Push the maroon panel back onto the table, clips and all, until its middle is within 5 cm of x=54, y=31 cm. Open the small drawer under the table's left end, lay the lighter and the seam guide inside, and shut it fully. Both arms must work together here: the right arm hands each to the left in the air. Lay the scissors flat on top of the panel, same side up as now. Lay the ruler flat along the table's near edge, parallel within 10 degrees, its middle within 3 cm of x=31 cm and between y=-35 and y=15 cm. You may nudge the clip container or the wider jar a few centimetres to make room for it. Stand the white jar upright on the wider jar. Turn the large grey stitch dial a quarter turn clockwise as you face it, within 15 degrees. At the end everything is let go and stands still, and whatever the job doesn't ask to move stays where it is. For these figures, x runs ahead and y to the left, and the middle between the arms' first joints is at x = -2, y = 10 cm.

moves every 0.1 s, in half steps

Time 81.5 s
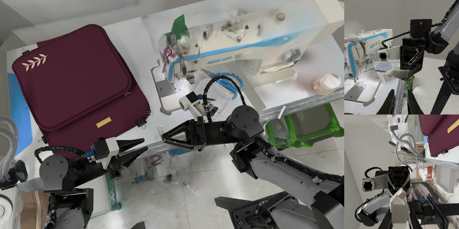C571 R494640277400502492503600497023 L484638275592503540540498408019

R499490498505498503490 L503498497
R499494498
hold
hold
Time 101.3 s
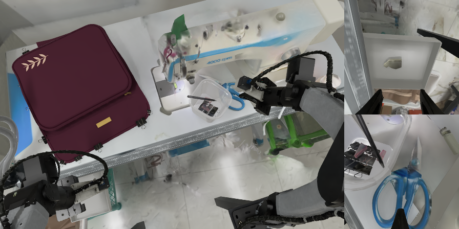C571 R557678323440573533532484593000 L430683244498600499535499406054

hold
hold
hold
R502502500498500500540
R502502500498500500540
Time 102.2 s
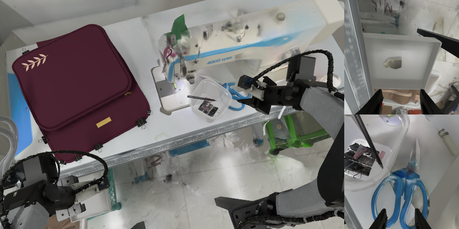C571 R557678323440573533532484593039 L430683244498600499535499406054

R501506496
R501506496
R502510500492512506500
R505514503484526515500
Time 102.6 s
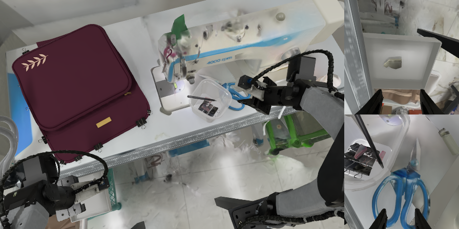C571 R557678323440573533533485593039 L430683244498600499535499406054

R507516506478536521500
R507522504475542527500
R501520502480532522500
R498516501486520515500
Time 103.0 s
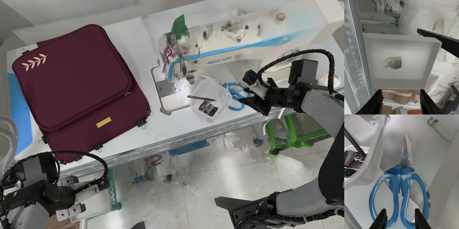C571 R559680324440571536549497587039 L430683244498600499535499406054

R495514503491510510500
R494520500494506507500
R494524499497504505500
R494526499497504503500
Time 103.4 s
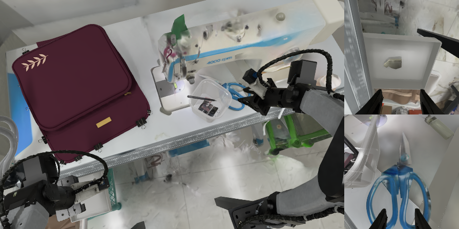C571 R559681324439571537551499586039 L430683244498600499535499406054

R494522499
R496524499
R496526499
R497524497
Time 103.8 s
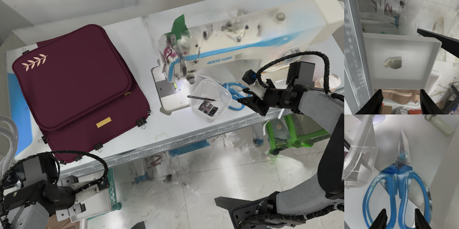C571 R559683324440570537552499586039 L430683244498600499535499406054

R495518495
R497512497
R497512497
R497512495
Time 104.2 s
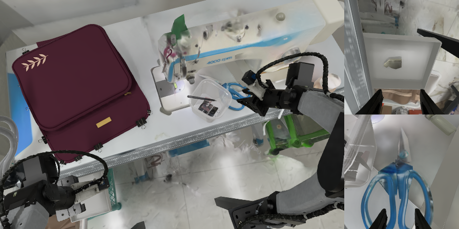C571 R559684325440570537552499586039 L430683244498600499535499406054

R497512495
R497510495
R497506497
R497506495
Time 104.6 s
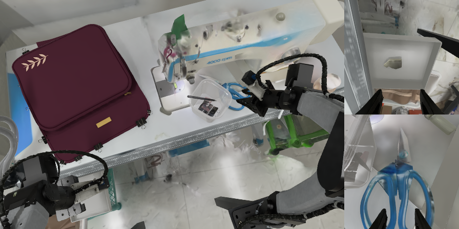C571 R559684325439570538553500585039 L430683244498600499535500406054

R499506496
R499506496
R499506496
R500506494
R500506494
R499506496
R499506496
R501506496
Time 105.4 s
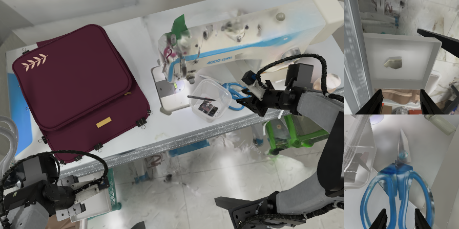C571 R558684325439569538553500585039 L430683244498600499535500406054

R501508496498500500461
R501510496498500500461
R503512497497500497479
R505512495497500495479
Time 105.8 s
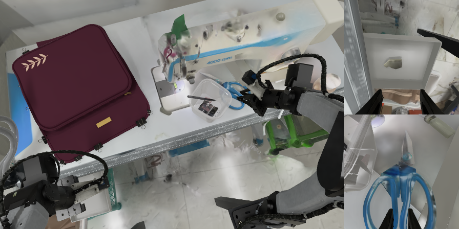C571 R558684325438568538552500585021 L430683244498600499535500406054

R505512495497500495479
R505514495
R509500498
R513486499
R515472500
R516458502
R515460506
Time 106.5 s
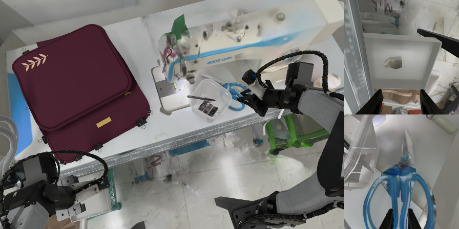C571 R558683324438570535552504585021 L430683244498600499535500406054

R511462507
R533446494509500498490
R555428479511500497490
R569416462510500494490
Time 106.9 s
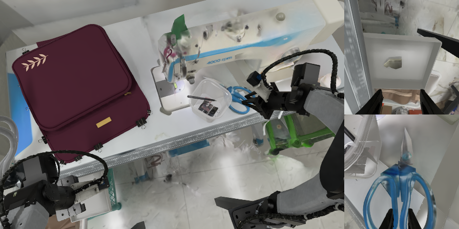C571 R563682319439573532554508584021 L430683244498600499535500406054

R567408457514496493490
R551408461516492494490
R548414458517490492490
R547420452515490491490
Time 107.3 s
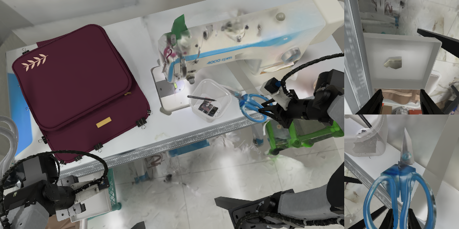C571 R573676310442576530555509583021 L430683244498600499535500406054

R549422446515492489490
R538430462517492492490
R534408457518492494490
R537388445519492499490
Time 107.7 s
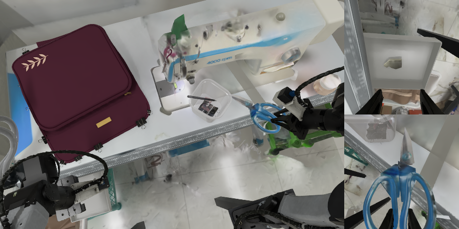C571 R580671300444578528554509583021 L430683244498600499535500406054

R508358444524492504490
R476340447529492509490
R431360462524490512490
R407384476521490514490
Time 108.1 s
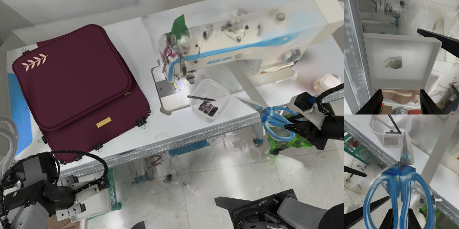C571 R579655292444577531552504585021 L430683244498600499535500406054

R398404487517494515490
R422424497515500514490
R422438497515504514490
R417450495513506514490
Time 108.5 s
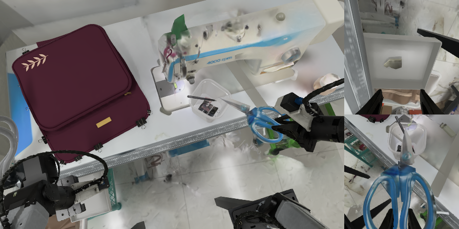C571 R567649289441576529548504588021 L430683244498600499535500406054

R406452497515504512490
R406450503517506513490
R409452508517508513490
R425458512517510513490
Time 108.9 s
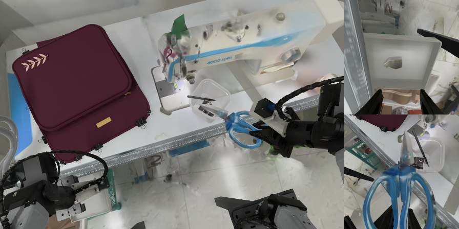C571 R551647285439575527545505589021 L430683244498600499535500406054

R426462514516510510490
R423462518518512509490
R429460519518510509490
R427458521520512509490
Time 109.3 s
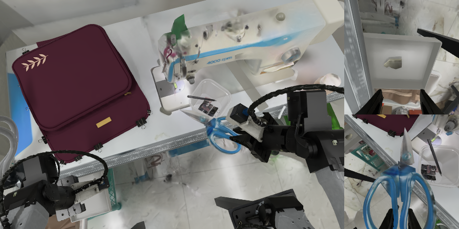C571 R540649283440576525545507589021 L430683244498600499535500406054

R424454524520512509490
R418454523522510512490
R413452525521512514490
R412448529523512514490
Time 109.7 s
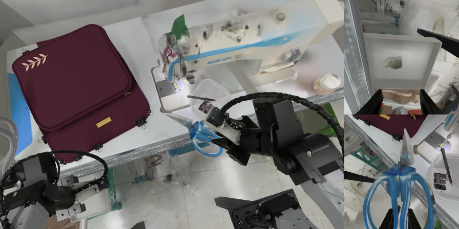C571 R527650281442578524545505589021 L430683244498600499535500406054

R403446531523512516490
R427446535522512518490
R425440545522514520490
R415432549523512522490
